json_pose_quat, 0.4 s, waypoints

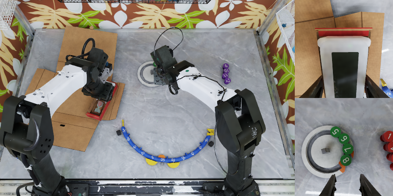R 453 -79 69, 50 4 -87, 7 -100 -1, 41. L 365 173 61, 9 -8 -99, -34 -94 4, 58. Camera -4 -2 854, 41 -1 -91, -1 -100 0
{"right": {"position": [0.453, -0.079, 0.069], "rotation": [0.012, -0.965, -0.031, -0.258], "gripper": 0.041}, "left": {"position": [0.365, 0.173, 0.061], "rotation": [0.031, 0.983, -0.171, 0.050], "gripper": 0.058}}

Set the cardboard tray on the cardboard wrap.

{"right": {"position": [0.453, -0.080, 0.066], "rotation": [0.008, -0.966, -0.029, -0.258], "gripper": 0.040}, "left": {"position": [0.383, 0.194, 0.066], "rotation": [0.010, 0.989, -0.117, 0.089], "gripper": 0.017}}
